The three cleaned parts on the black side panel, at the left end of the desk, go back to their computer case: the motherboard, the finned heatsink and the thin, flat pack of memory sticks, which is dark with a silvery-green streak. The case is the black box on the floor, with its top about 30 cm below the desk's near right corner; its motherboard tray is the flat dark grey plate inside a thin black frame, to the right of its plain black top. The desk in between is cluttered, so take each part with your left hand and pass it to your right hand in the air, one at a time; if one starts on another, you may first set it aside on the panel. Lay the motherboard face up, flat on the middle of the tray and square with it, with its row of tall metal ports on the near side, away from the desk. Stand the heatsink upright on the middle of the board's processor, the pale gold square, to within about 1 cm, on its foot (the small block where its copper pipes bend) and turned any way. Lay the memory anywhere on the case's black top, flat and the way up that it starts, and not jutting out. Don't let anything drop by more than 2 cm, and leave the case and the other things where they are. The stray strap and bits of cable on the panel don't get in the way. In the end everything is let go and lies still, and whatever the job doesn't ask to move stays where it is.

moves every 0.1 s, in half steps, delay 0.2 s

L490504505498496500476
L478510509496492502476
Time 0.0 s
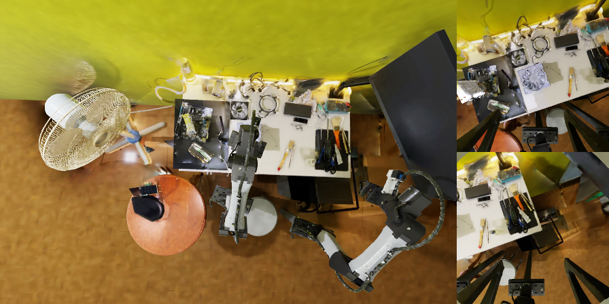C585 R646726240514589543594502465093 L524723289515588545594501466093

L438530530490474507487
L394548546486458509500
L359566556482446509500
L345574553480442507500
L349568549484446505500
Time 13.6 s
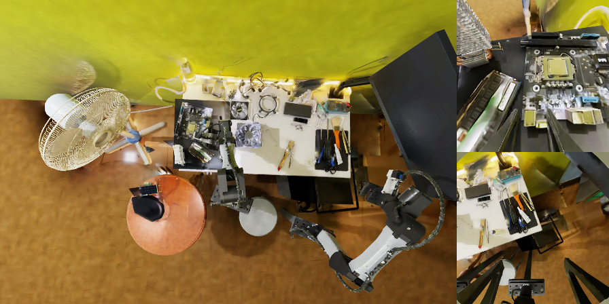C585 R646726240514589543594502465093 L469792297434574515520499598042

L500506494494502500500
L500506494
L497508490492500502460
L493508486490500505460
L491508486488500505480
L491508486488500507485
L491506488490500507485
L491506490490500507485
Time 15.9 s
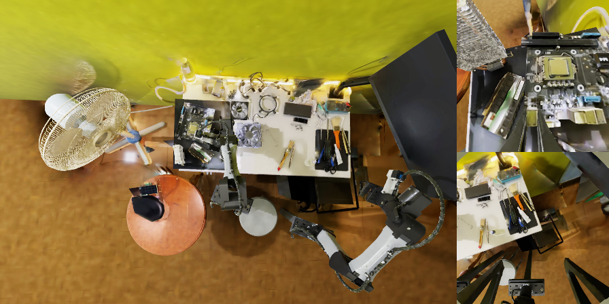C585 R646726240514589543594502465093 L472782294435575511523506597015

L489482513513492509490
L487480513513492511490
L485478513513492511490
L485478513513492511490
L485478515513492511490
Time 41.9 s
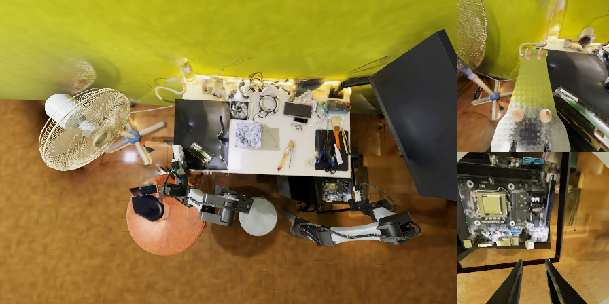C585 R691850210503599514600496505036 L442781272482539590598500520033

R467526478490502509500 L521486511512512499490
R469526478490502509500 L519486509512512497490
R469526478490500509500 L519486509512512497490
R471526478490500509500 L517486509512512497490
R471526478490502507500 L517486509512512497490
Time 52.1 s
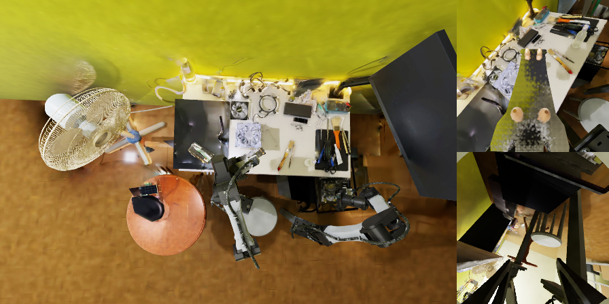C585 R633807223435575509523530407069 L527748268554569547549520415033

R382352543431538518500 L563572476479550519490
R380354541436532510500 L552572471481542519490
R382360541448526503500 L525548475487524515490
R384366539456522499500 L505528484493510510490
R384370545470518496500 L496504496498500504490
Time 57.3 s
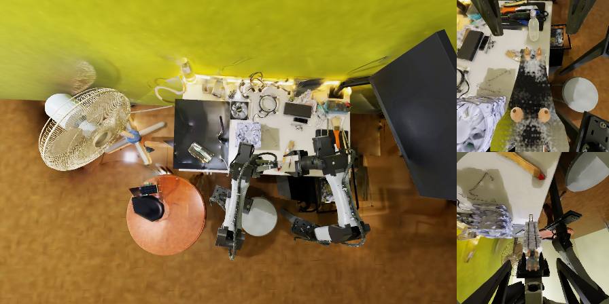C585 R564750263433575498506503400069 L545762262561579509507506400033

R465534510504506500500
R471530510504506500500
R476528507502504498500
R488522507
R494516504
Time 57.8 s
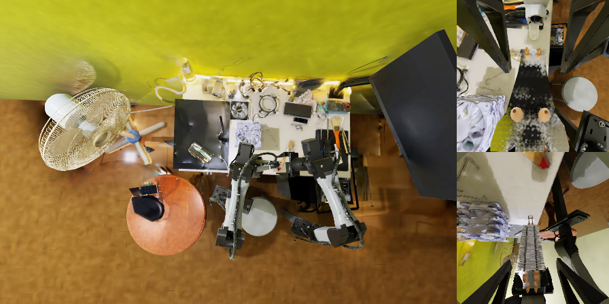C585 R556757263432573499506504400069 L545762262560580509507506400033

R498514504500502496500
R498510502
R498508504
R498508504
R498508504
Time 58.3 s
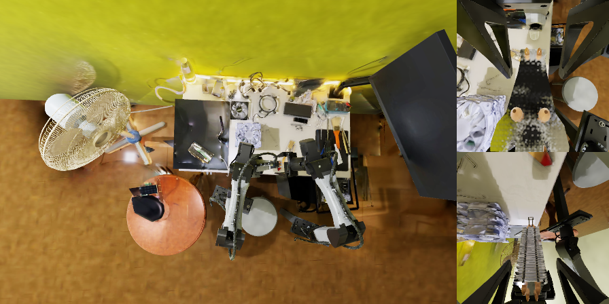C585 R555758263432573500505504400069 L545762262560580509507506400033

R498508504
R498508504
R498508504
R498506504
R500506504
R500504504
R500504504
R498504504
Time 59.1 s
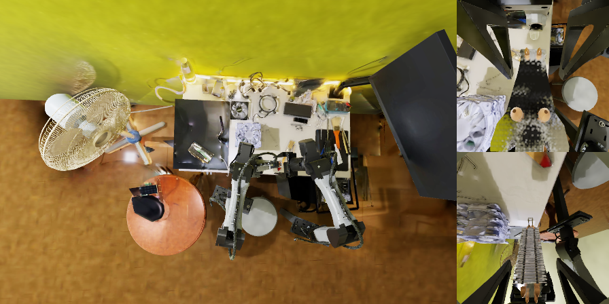C585 R555758263433574500505504400069 L545762262560580509507506400033

R498504504
R498504504
R498504504
R498504504
R500504504
R500500506500500500460 L500502498498500498490
R502498508500500502460 L502502496
R504496508500500502460 L504502496498502496490
R504496504500500502468 L506502498
R502498500498500502468 L506502498
R502500500500500502468 L506502498
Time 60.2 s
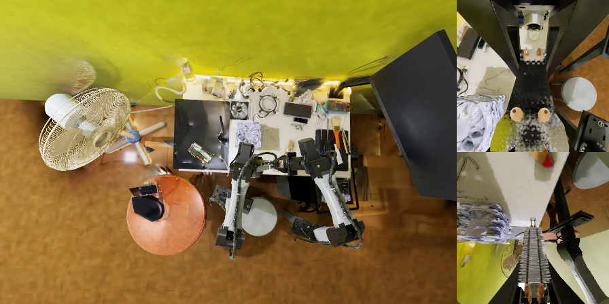C585 R555758264433574500505504400033 L545762261560580508507505400033

L504502500
L504500500
R496486500502498506490 L500510496498502500537
R490472503507496512490 L495518490494502504537
R490472503505498512490 L493514488494502504531
R490474503505498512490 L491512486492502504500
R492474502505498512490 L481494483492504502500
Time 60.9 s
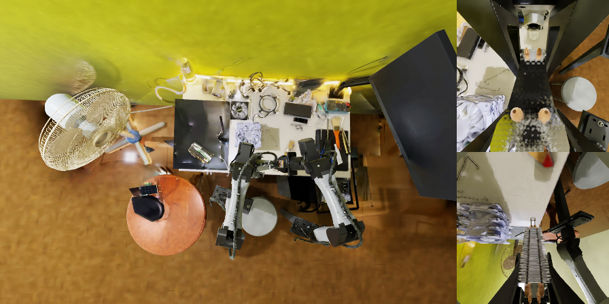C585 R555758264433574500505504400033 L545762262560580508507505400068

R494476500505498512490 L473478480492506500500
R513478483498502506490 L455464479488498505500
R534480468494506502490 L444460471482494505500
R575496440482514495490 L422476468467472518524
R605510416473520490490 L406494465454456529524
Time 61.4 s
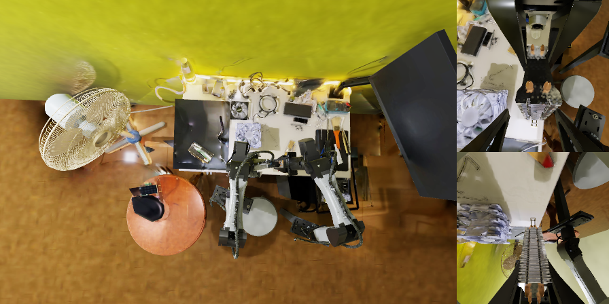C585 R555758264433574500504504400033 L541758262559580509509504400069

R623528403469522486490 L396514466442436535513
R624540397465522486490 L390524468436424536500
R622558399463520488490 L392532476436416534500
R623570403461518492490 L395532486440412530500
R623588409462516498490 L400536502447412525500
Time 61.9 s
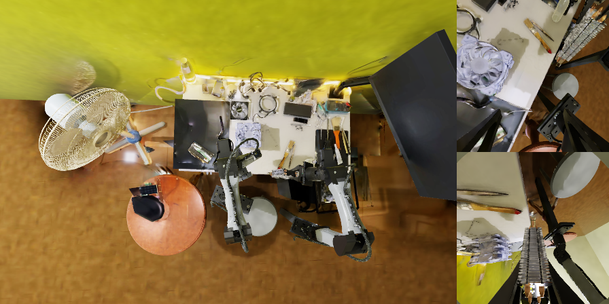C585 R578766250440580496487485402033 L522754263543590509546487412092

R621600413462516504490 L403540514453410523500
R620608423470514508490 L401548524457406522500
R620610431482514509490 L396554532459402522500
R621602441496514502490 L390558536463398522500
R621598445504514498490 L388560537463398522500
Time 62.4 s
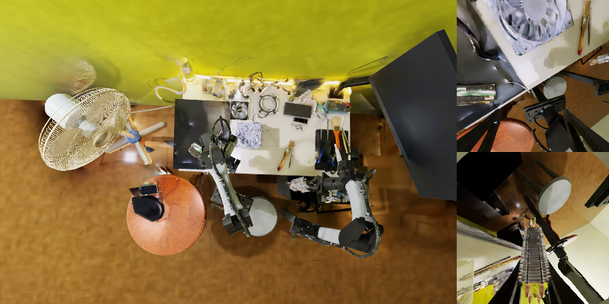C585 R605786236440579488468463413033 L503760268529596502587474458092

R619594449507510490490 L388562533467396524500
R618592453509508483490 L387560529467396526500
R630592462512504473490 L385560525472396528500
R643594472514500465490 L383558525474396530500
R651596479514494457490 L385556523478402529500
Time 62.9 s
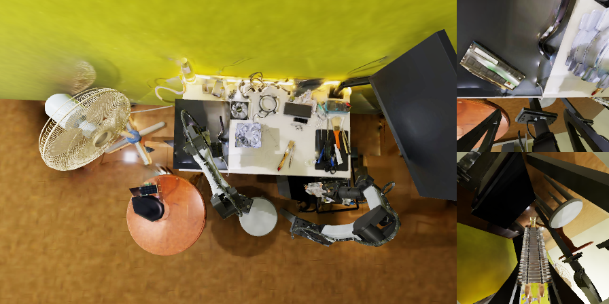C585 R633807228444583500451468419033 L482771277519598498596482523092

R656594489513490451490 L389556520480406529500
R648590495511486451490 L403552516484418527500
R638588494507482454490 L414548509485430523500
R616578493504482460490 L444534497489456517500
R598568490502484466490 L467522488489476511500
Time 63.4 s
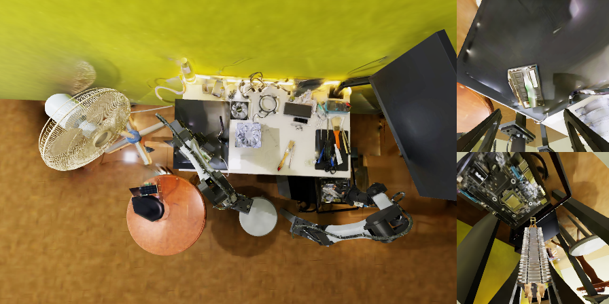C585 R662826226469595508445489417033 L463781285509600496569497573092

R557540489501490480490 L485504487494490506500
R525520489500494492490 L494492492498496504500
R501502490 L496492492
R488496493496496502490 L495494488
R488496493496496502490 L497498486
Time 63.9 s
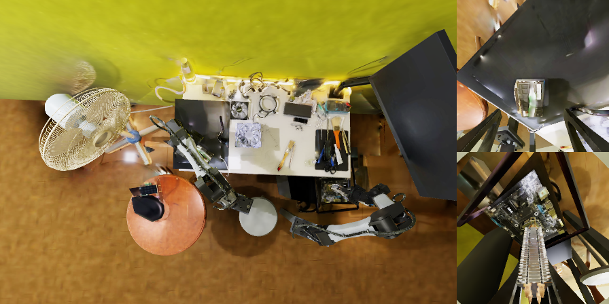C585 R676836226484598509448500414033 L458783287505600497558499581092

R487496491 L497498486
R487496489 L497498484
R487496491 L497498484
R487496491 L497498486
R487496491 L497498486
R487496491 L497498484
R487496491 L497498484
R487496491 L497498484
R490494493 L497498484
